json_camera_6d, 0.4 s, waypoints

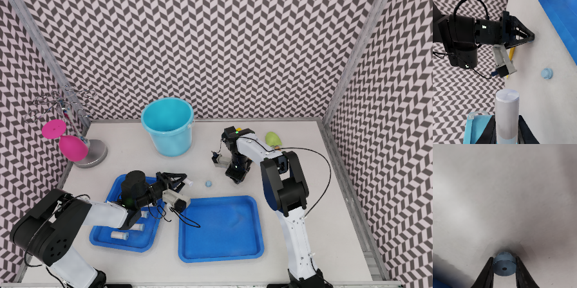R 87 142 1002, 3 65 76, 51 -67 55, 24. L -117 124 886, 77 -31 55, -8 82 57, 22. Camera 881, -1 -64 -77
{"right": {"position": [0.087, 0.142, 1.002], "rotation": [-0.862, -0.369, 0.347, 0.505, -0.667, 0.548], "gripper": 0.024}, "left": {"position": [-0.117, 0.124, 0.886], "rotation": [0.628, 0.487, -0.607, -0.082, 0.817, 0.571], "gripper": 0.022}}

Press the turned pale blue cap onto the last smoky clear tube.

{"right": {"position": [0.043, 0.097, 0.962], "rotation": [-0.783, -0.616, 0.085, 0.566, -0.651, 0.505], "gripper": 0.019}, "left": {"position": [-0.117, 0.124, 0.886], "rotation": [0.628, 0.487, -0.607, -0.082, 0.817, 0.571], "gripper": 0.017}}
